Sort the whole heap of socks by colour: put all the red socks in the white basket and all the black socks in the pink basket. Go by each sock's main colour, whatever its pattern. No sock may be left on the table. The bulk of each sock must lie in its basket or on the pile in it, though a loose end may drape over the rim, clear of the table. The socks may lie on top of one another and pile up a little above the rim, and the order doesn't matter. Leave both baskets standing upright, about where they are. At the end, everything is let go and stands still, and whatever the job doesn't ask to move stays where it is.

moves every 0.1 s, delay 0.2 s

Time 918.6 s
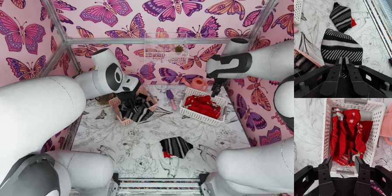C550 R602667399500600500531500595046e594551292 L488656359533593486462499407004e446556258

L499506513500494500496
L498513525500488500496
L497519533500485500496
L499518532500485500496
L499515532501485500496
L499516531500485500496
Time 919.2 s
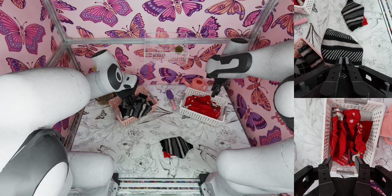C550 R602667399500600500531500595046e594551292 L487661369535593492480499402004e447553267

L498517532500485500496
L498517533500485500496
L499516532501485500496
L499517531500485500496
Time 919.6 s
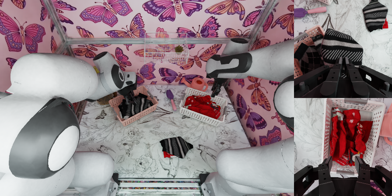C550 R602667399500600500531500595046e594551292 L486668382537593500503499400004e448552280

L499518530500485500496
L498519530500485500496
L499524526501485500496
L500528522501485501496
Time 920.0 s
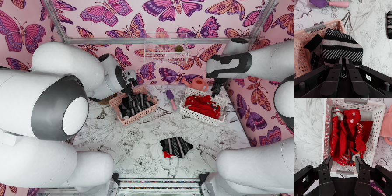C550 R602667399500600500531500595046e594551292 L485675395536593509526499403004e449552294

L501532515500491501496
L501533511
L500530506
L500527503
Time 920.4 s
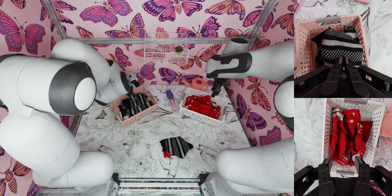C550 R602667399500600500531500595046e594551292 L485687403533593515542500409004e449555308

L502514500
L502504501
L501498500500500499540
L500498499500500499540
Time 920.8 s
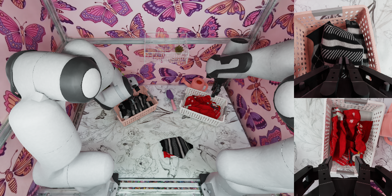C550 R602667399500600500531500595046e594551292 L484696404533593515542500409004e449558317

L500497499500500500540
L501498499500500500535
L502482498500500500506
L502466497
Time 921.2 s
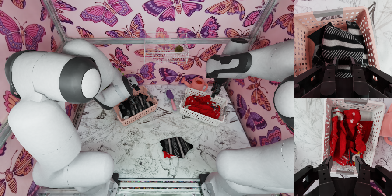C550 R602667399500600500531500595046e594551292 L484695405533593515542500409028e449557315

L509456489500502500489
L516462480
L522479476500502501500
L523488476500502501500
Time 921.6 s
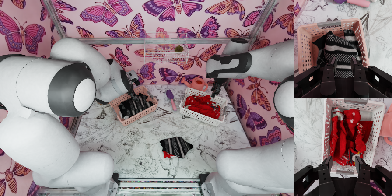C550 R602667399500600500531500595046e594551292 L487682403534593515541500409030e449554304

L523497475499502501500
L523500476500502501500
L524502476500502500500
L524504476500502500500
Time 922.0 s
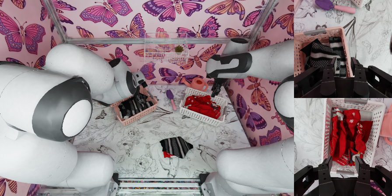C550 R602667399500600500531500595046e594551292 L497677393534593513538500408030e451552294

L524505476500502500500
L524505477501502501500
L523505476501502501500
L523505476501502500500
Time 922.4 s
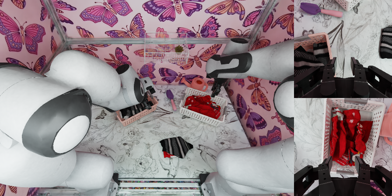C550 R602667399500600500531500595046e594551292 L507679383534593512535499406030e452552290

L524505476500502500500
L524506476500502500500
L524505477500502500500
L523506477501502500500
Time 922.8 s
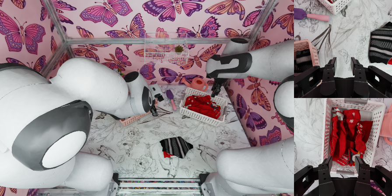C550 R602667399500600500531500595046e594551292 L517681372534593511532499405030e454552287

L523506477501502501500
L524506477500502501500
L524506477
L524506478500502500500
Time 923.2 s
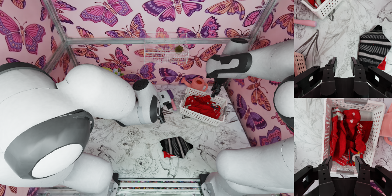C550 R602667399500600500531500595046e594551292 L527683362534594510528500404030e456552286

L524507477501503500500
L524507477
L524508478500502500500
L524510478500503501500
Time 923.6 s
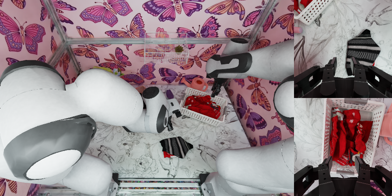C550 R602667399500600500531500595046e594551292 L537685352534594509525500403030e458553287

L523513480
L522516481501502500500
L519522482
L517525484500502500500
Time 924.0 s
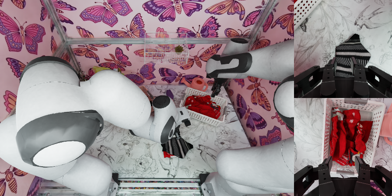C550 R602667399500600500531500595046e594551292 L547690343534594507522500402030e462554293

L511527490
L506524497500502500500
L504519499
L503511499
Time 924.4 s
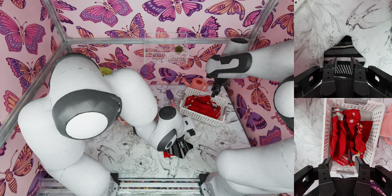C550 R602667399500600500531500595046e594551292 L552700337534594506519500402030e468558305

L502509499
L501509499
L500511500
L502509500
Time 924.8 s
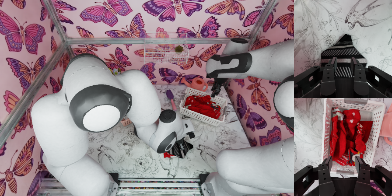C550 R602667399500600500531500595046e594551292 L553705337534594506519500402030e473561309

L501507500
L501507500
L501508500501501500500
L501508500
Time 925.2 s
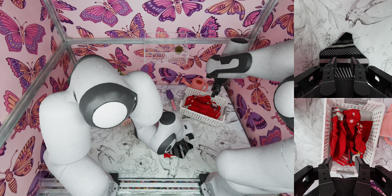C550 R602667399500600500531500595046e594551292 L553709337534594506519499402030e475563312

L501504499
hold
hold
hold
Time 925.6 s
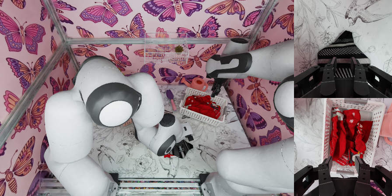C550 R602667399500600500531500595046e594551292 L553711337534594506518500402030e478565314

hold
L500503500
L499506500
L499506500
L500506501
L501506501499500500500
L501505501
